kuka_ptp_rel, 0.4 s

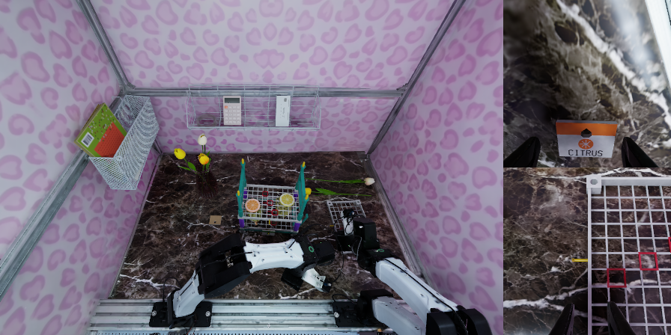R joints 4 59 17 -8 1 2, 260 -286 49, 64 3 -77, 5 -100 0, 28. L joints -73 123 90 -56 -1 49, 121 -87 26, 1 -3 -100, -85 52 -2, 67. Camera -81 59 886, 63 1 -77, 0 -100 -1

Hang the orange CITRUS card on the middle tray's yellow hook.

R: GRIP(28.4)
L: PTP_REL {A1 -0.03, A2 -0.04, A3 -0.58, A4 0.52, A5 0.00, A6 -0.03}
L: GRIP(67.8)
